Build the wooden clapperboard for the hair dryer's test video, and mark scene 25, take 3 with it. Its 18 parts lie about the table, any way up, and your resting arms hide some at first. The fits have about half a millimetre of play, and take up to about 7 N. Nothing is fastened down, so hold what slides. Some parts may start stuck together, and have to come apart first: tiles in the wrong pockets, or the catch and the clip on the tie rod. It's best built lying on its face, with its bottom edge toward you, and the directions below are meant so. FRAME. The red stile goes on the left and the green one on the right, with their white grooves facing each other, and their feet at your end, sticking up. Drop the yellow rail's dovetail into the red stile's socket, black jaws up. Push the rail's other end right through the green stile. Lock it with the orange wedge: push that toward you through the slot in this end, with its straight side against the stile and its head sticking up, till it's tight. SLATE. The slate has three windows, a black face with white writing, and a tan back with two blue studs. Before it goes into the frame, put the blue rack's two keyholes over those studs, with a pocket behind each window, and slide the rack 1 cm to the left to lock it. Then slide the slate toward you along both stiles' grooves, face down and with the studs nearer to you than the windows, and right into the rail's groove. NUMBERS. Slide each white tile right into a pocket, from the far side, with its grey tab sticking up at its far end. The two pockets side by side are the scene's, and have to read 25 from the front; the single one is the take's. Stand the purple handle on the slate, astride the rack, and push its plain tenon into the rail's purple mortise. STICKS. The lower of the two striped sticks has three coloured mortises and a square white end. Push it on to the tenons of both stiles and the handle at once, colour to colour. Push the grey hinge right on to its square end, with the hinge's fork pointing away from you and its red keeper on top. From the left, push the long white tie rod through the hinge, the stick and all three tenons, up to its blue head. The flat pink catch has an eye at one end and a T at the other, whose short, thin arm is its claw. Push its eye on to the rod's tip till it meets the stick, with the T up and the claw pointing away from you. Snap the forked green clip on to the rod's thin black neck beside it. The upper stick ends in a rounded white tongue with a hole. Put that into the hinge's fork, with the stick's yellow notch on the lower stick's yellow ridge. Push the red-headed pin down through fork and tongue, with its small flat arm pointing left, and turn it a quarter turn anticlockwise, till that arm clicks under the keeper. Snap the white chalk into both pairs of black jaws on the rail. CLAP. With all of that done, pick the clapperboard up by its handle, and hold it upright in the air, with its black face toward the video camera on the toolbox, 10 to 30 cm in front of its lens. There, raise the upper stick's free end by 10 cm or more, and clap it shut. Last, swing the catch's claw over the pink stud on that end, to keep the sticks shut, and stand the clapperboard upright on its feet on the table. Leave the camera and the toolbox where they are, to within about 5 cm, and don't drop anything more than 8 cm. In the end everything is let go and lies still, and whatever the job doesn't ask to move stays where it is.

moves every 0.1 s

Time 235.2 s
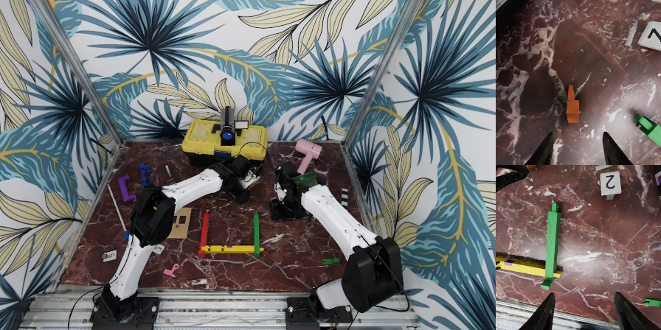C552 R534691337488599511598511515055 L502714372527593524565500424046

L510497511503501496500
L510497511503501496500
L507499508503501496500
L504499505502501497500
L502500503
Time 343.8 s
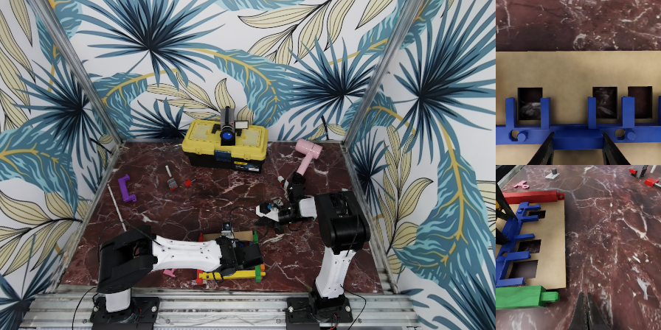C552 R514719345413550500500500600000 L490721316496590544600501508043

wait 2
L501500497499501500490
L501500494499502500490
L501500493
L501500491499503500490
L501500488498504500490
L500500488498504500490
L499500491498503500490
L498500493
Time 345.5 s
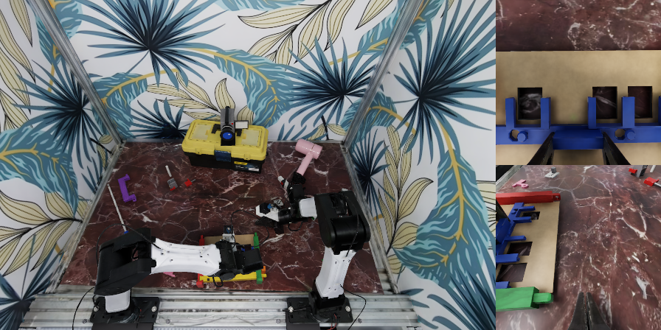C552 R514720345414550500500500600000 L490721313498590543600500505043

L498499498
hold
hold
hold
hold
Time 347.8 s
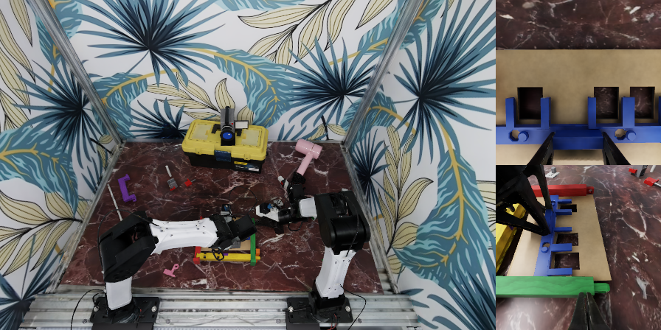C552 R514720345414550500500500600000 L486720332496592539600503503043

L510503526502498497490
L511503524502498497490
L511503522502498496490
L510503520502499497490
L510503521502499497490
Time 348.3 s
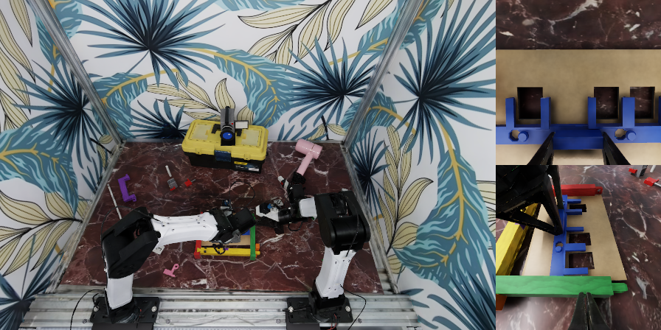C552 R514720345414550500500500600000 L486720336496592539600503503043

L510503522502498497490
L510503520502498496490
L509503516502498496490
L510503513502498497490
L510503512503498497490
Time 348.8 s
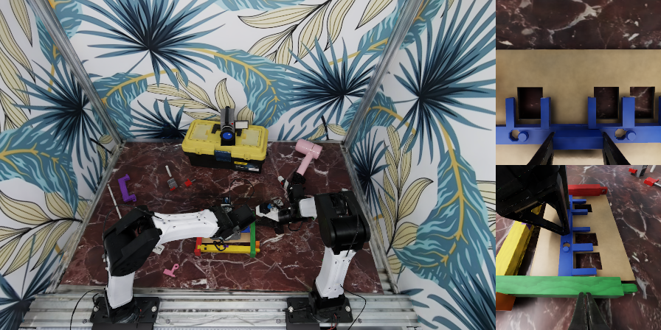C552 R514720345414550500500500600000 L486720339496592538600503503043

L510503512503498497490
L510504512503498497490
L509503511502498497490
L507503510502498497490
L505502507502499497490
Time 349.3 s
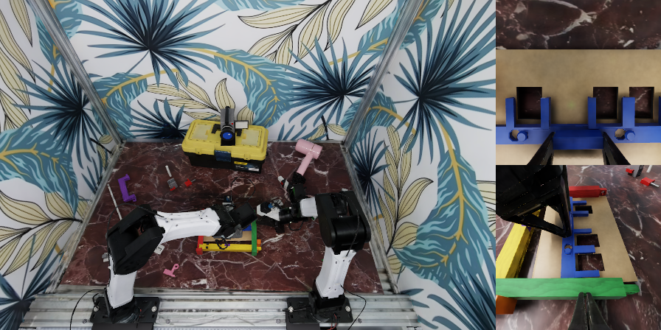C552 R515720346414551501501499600000 L488721340496592539600502504043

R499501497 L504502505502499497490
R499501497 L504502504
R499501497 L504502504
R499501496 L503501503
R499501496 L503501503
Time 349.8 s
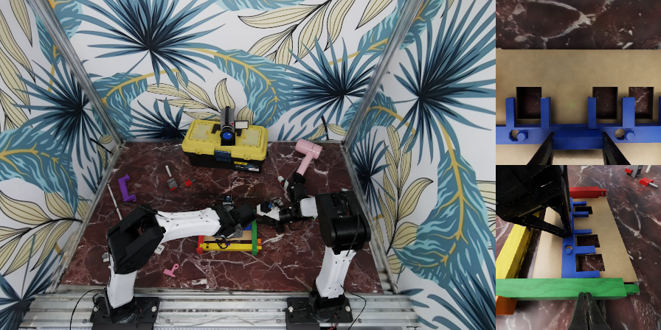C552 R515720347414551502501498600000 L488721341497592539600502504043

R498501496 L503501503
R499501496 L503501502
R499501496 L503501502
R499501496 L503501502
R499501496 L503501502
R499501496 L503501502
R499501496 L503501502
R499501496 L503501502
R499501497 L503501502
R499501497 L503501502
R499501497 L503501502
R499500497 L503501502
R499500497 L503501502
R499501497 L503501502
R499500498 L503501502
R499500498 L503501502
R499500498 L503501502
R499500498 L503501502
R499500498 L503501502
R499500498 L503501502
R499500498 L503501502
R499500498 L503501502
R499500498 L503501502
R499500498 L503501502
R499500498 L503501502
R499500498 L503501502
R499500498 L503501502
R499500498 L504501503501499498490
R499500498 L504501505500498498490
R499500498 L504501505500498498490
R499500498 L504501504500498498490
R499500498 L504501504501498498490
R499500498 L504501504501498498490
R499500498 L505501504501498498490
R499500498 L504501504501498498490
R499500498 L504501504501498498490
R499500498 L504501504501498498490
R499500498 L504501504501498498490
R499500498 L504501504501498498490
L504501504501498498490
L504501504501498498490
R499500498 L504501504501498498490
L504501510
L504501517501499498490
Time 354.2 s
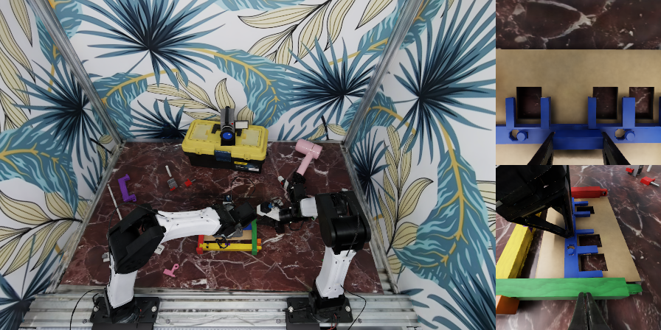C552 R515720346414551501501499600000 L488721341496592539600502504043

L503501522
L503501527501500498490
L503500525501502498490
L503499525502502499490
L503499525502502499490
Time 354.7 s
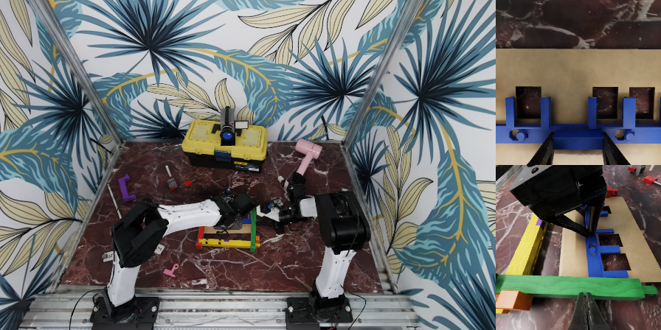C552 R515720345414551500500500600000 L488721349497593538600502502043

L503499525503501499490
R500499503 L503499525503501499490
R500499503 L503499524503501499490
R501499504 L502498525
R501499504 L501498524502501499490
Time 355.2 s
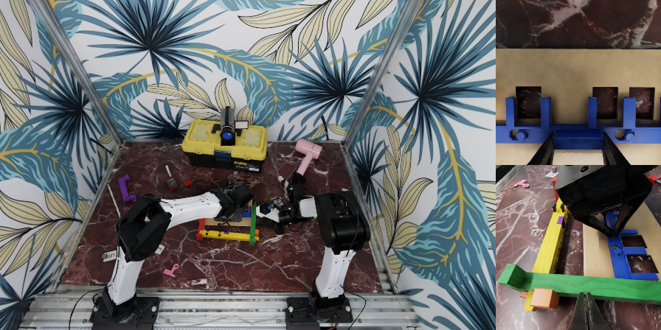C552 R514720344414551499500501600000 L488721357499592538600502499043

R501499505 L501498511
R501499505 L501498497
R502499506 L501498484
R502498506 L500498478
R502499506 L498498473
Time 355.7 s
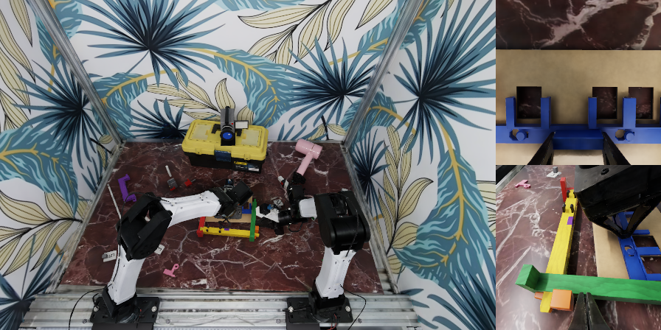C552 R514720344414551499500502600000 L488721360500591542600501499043

R502499506 L498499467
R502499506 L498499461497500501490
R502499506 L499500457495501501490
R502499506 L500500454494502501490
R501499505 L500500454493503501490
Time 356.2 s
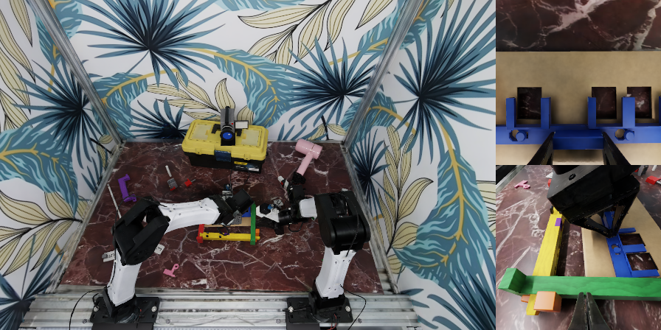C552 R514720344414550499500501600000 L488721354498589546600500503043

R501499504 L500499453493503501490
R501499503 L499499452493504501490
R500499503 L499499453493505502490
R500500502 L499499455492505502490
L499499459492505502490
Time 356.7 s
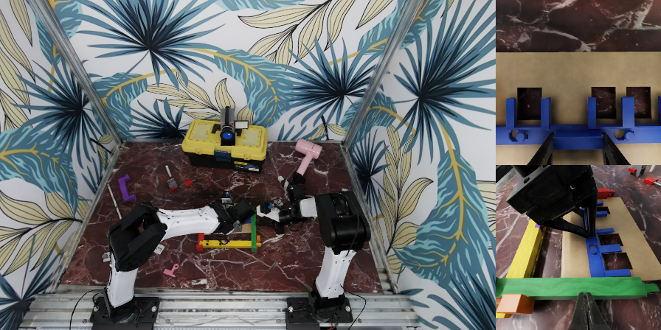C552 R515720345413550500500500600000 L488721347498588547600500505043

L498499463492505502490
L498499463492506502490
L498499462492506502490
L498499462492506502490
L498499462492506502490
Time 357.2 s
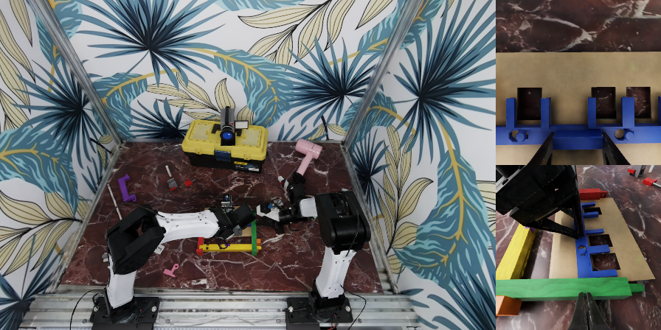C552 R515720345413550500500500600000 L488721344497588547600500506043

L498499464492506502490
L498499466492506502490
L498499468492506502490
L498499470492506502490
L498499470492507502490
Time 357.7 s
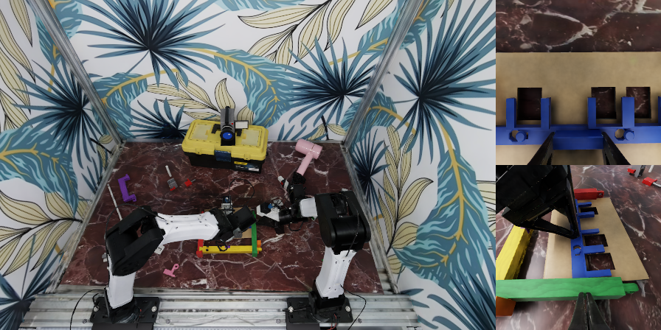C552 R515720345414550501500500600000 L488721342497588547600500506043

L498499471492507502490
L498499471492507502490
L498499475492506502490
L498499485494504502490
L497499493496502501490
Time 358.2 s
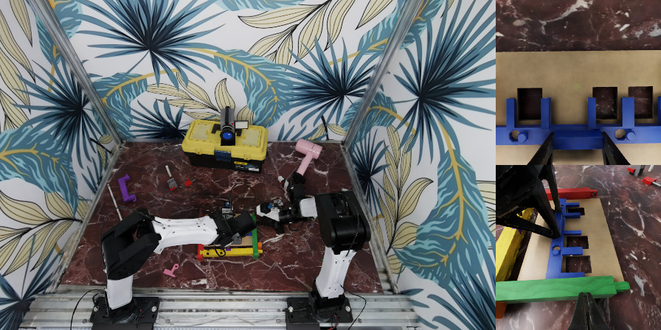C552 R515720346414551501501499600000 L488721336499591542600500501043

L497499497
L497499499
L498500500
hold
hold
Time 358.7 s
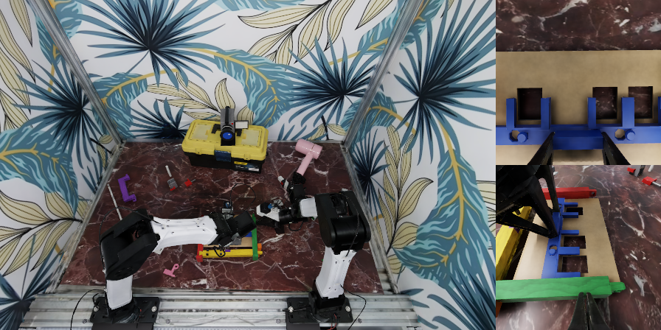C552 R515720346414551501501499600000 L488721335499591541600501500043

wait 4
L499500496
L499500492
L499500489500498500490
L500500491
L501500491
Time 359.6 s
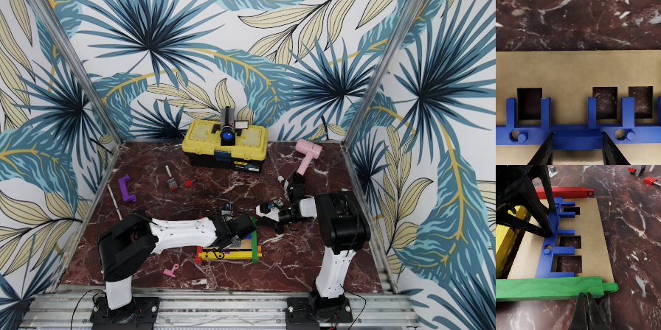C552 R515720345414551500500499600000 L488721333499592540600501500043

L501500491
L501500489
L501500488
L500500490
L500500494
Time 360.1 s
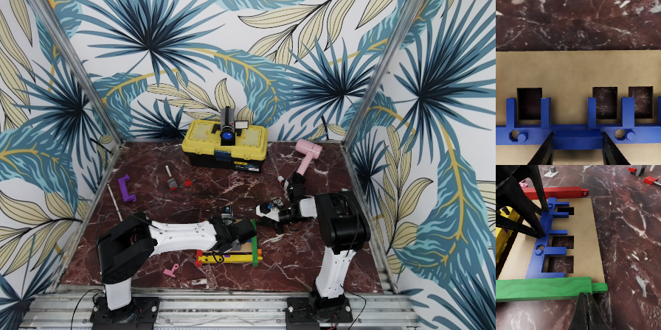C552 R515720345414551500500500600000 L488721330499592540600501500043

L500500496
L501500498
hold
hold
hold
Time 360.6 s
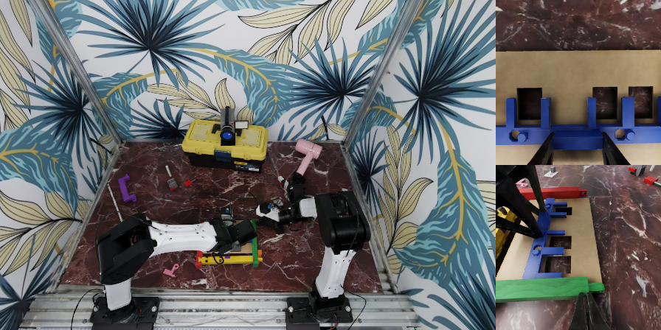C552 R515720345414551500500500600000 L488721329499592540600501501043

hold
hold
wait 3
L500500509501499500490
L499500515
L499501522
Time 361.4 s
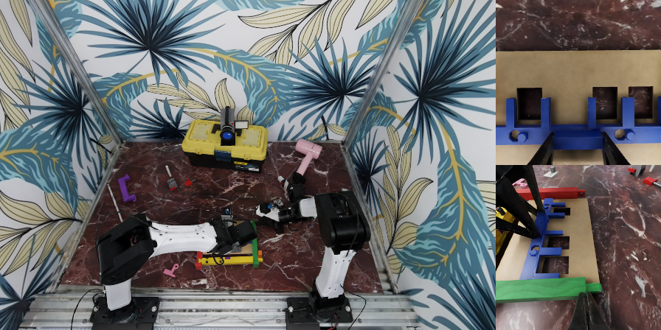C552 R515720346414551501500499600000 L488721328499592540600501501043

L499500527
L500501531
L500501535502498500490
L501502536503497500490
L501502538504497499490
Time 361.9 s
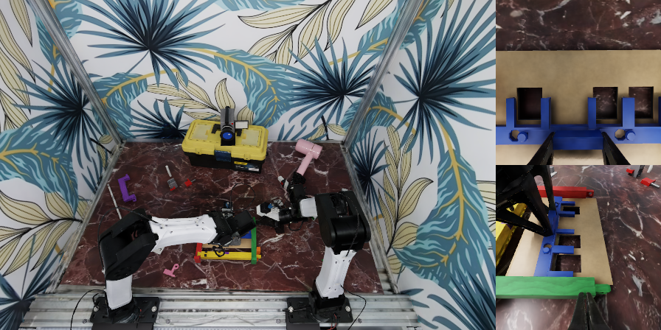C552 R515720346414550501501498600000 L488720334499593537600501499043

R499500498 L501502539504497499490
R499500497 L501502540504496499490
R499500498 L501502540504496499490
L501501539504496499490
L501501536504497499490
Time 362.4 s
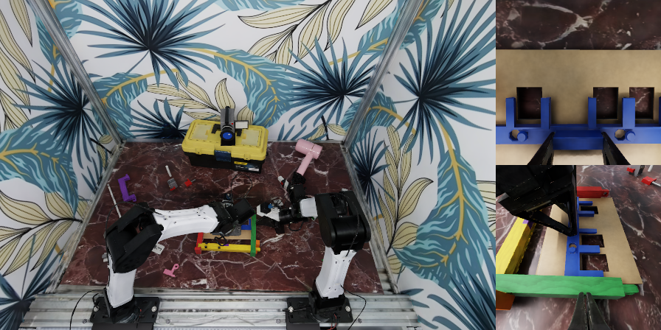C552 R515720346414551501501499600000 L488721343499593537600501499043

L501501535504497499490
L501501533505497499490
L501501532505496499490
L501502530505496499490
L501502530505495499490
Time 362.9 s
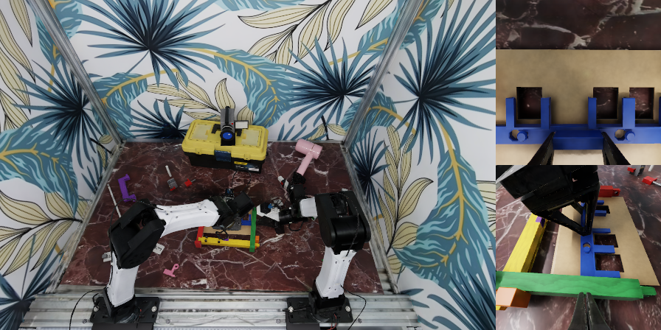C552 R515720346414551501501500600000 L488720347499593536600502497043

L501502531505495498490
L501503532505494498490
L501503531505494497490
L500503527505494498490
L500502523505495498490
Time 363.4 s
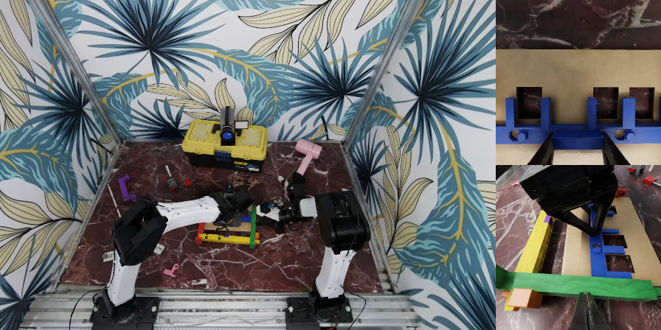C552 R515720346414551501500500600000 L488720351499593536600502497043

L500502522505495498490
L500502522505494498490
L500502521505494498490
L500502519505495498490
L500501513504496499490
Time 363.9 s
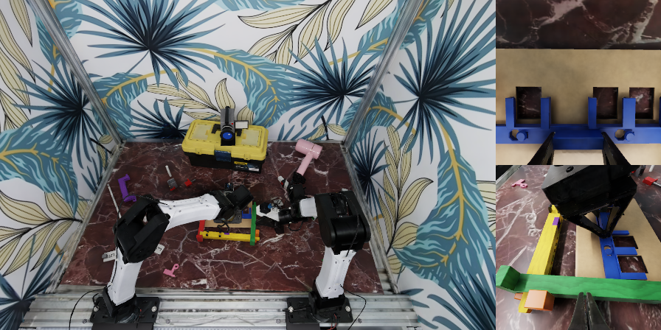C552 R515720346414551500500500600000 L488721355500592538600500500043

L500499507503498500490
L499499504
L499499503
L499499502
L499499502
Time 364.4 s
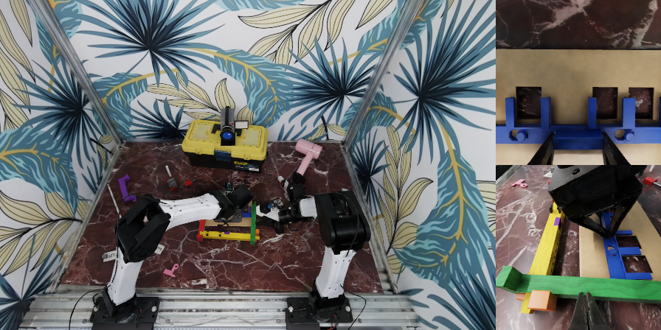C552 R515720346414551500500500600000 L488721356499592540600500501043

hold
hold
hold
L500499499
L501499498
